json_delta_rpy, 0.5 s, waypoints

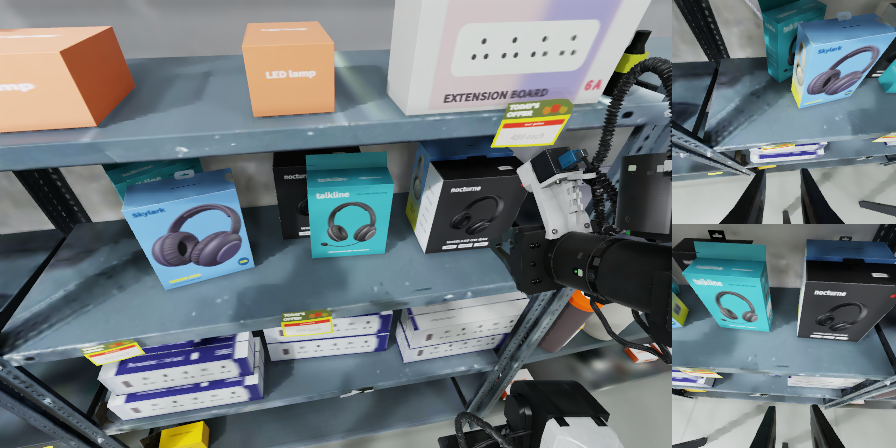R 179 -309 256, 84 4 -55, 6 -100 1, 25. L 183 327 253, 83 -9 -55, -9 -100 3, 26. Camera -81 -36 547, 75 -13 -65, -17 -99 0

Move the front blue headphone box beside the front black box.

{"right": {"position": {"x": 47.9, "y": 9.1, "z": -4.4}, "rotation": {"roll": 1.5, "pitch": -20.7, "yaw": -3.6}, "grip": 0.00}, "left": {"position": {"x": 31.1, "y": -18.1, "z": -4.5}, "rotation": {"roll": -0.3, "pitch": -20.9, "yaw": -6.0}, "grip": 0.00}}
